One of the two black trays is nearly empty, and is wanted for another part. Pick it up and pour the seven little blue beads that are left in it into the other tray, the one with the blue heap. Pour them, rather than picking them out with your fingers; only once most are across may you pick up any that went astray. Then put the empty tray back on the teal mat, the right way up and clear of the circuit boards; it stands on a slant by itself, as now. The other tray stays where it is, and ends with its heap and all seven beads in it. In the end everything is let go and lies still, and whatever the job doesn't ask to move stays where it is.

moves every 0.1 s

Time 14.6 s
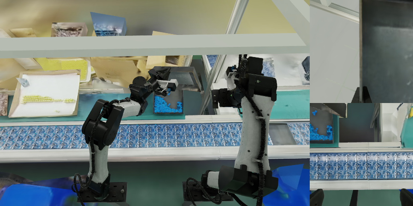C556 R568652353499590544600500501094 L518656408570481568538592486002

L464475529470488484499
L463481526470488484499
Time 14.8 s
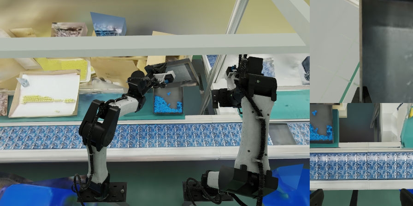C556 R568652353499590544600500501094 L514654412566486574543588479002

L463485521470488484499
L463486518471487483499
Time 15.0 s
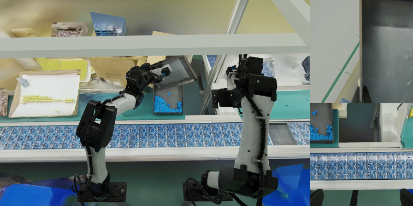C556 R568652353499590544600500501094 L509655416560494580549581469002

L462487512471487483499
L461486508472487483499
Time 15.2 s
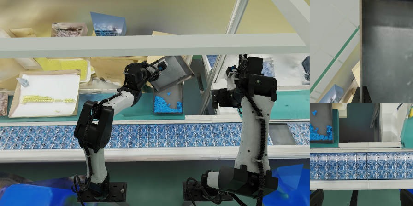C556 R568652353499590544600500501094 L503658420552506585558570459002

L460487503473486483499
L459488499473486482499
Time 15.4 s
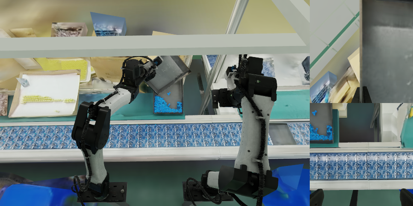C556 R568652353499590544600500501094 L497659422545516588565561455002

L459491494474485482499
L459493490474485482499
